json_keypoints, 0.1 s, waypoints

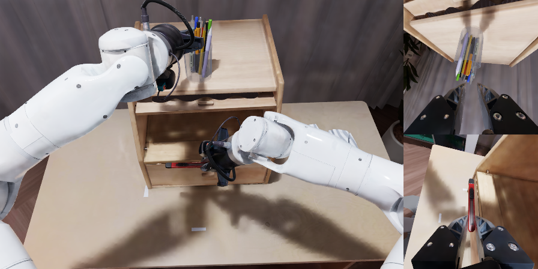R 460 6 218, 21 54 -82, 97 -2 24, 13. L 612 55 528, 86 -26 -43, 20 96 -19, 19. Camera 9 -3 983, 58 2 -81, 0 -100 -3
{"right": {"points": [435.3, -58.8, 316.4, 444.5, 5.8, 214.4, 476.1, 5.2, 222.1]}, "left": {"points": [508.5, 86.2, 579.7, 615.7, 73.3, 523.8, 607.9, 35.8, 531.2]}}

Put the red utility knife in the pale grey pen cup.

{"right": {"points": [421.6, -66.1, 344.8, 439.1, -5.9, 242.0, 458.2, -4.8, 247.9]}, "left": {"points": [493.0, 87.3, 578.7, 597.2, 75.9, 517.2, 592.0, 39.4, 527.0]}}
